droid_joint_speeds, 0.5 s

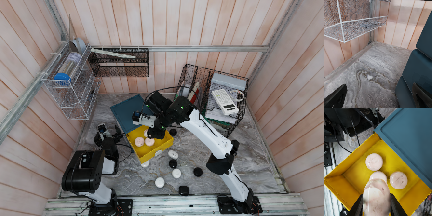R joints 56 130 159 -92 -9 -20, 251 111 267, 11 47 -88, 98 -21 1, 39. L joints 0 91 13 69 -23 -9, 363 370 110, 91 38 -15, 40 -92 7, 97. Camera -111 66 888, 63 -1 -78, -2 -100 0

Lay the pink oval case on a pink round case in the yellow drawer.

[0.02, 0.10, 0.15, -0.03, 0.00, 0.01, 0.65, 0.00, 0.00, 0.00, 0.00, 0.00, 0.00, 0.00]
